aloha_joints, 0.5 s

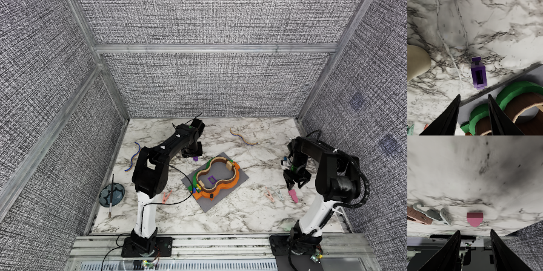R joints -9 108 71 -74 8 -18, 237 -364 50, -38 -7 -92, 17 -99 0, 49. L joints -25 119 97 -57 -4 -32, 406 126 77, 19 -2 -98, 11 -99 4, 45. Camera -127 75 880, 64 -1 -77, -1 -100 0
[-0.436, 2.085, 1.692, -0.992, -0.062, -0.555, 0.49, -0.164, 1.885, 1.236, -1.300, 0.138, -0.314, 0.53]

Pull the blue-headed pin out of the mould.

[-0.323, 1.913, 1.451, -0.908, 0.248, -0.092, 0.50, -0.164, 1.885, 1.236, -1.300, 0.138, -0.314, 0.54]
